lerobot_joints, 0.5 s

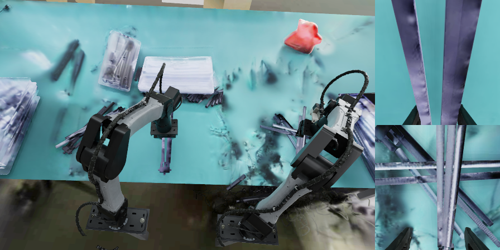R joints -37 115 93 -58 -7 -23, 349 -468 93, 21 -1 -98, -22 -97 -4, 62. L joints -23 104 74 -57 1 -28, 312 91 73, 5 -5 -100, 8 -100 5, 42. Camera -111 -3 869, 52 2 -85, 7 -100 3
{"right_j1.pos": -36.8, "right_j2.pos": 114.9, "right_j3.pos": 92.9, "right_j4.pos": -58.1, "right_j5.pos": -6.6, "right_j6.pos": -23.4, "right_grip.pos": 67, "left_j1.pos": -22.9, "left_j2.pos": 104.2, "left_j3.pos": 74.2, "left_j4.pos": -56.7, "left_j5.pos": 1.4, "left_j6.pos": -28.1, "left_grip.pos": 45}

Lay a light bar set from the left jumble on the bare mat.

{"right_j1.pos": -37.7, "right_j2.pos": 118.5, "right_j3.pos": 96.0, "right_j4.pos": -58.9, "right_j5.pos": -6.0, "right_j6.pos": -24.3, "right_grip.pos": 65, "left_j1.pos": -25.5, "left_j2.pos": 107.1, "left_j3.pos": 74.7, "left_j4.pos": -54.2, "left_j5.pos": 2.0, "left_j6.pos": -29.6, "left_grip.pos": 0}
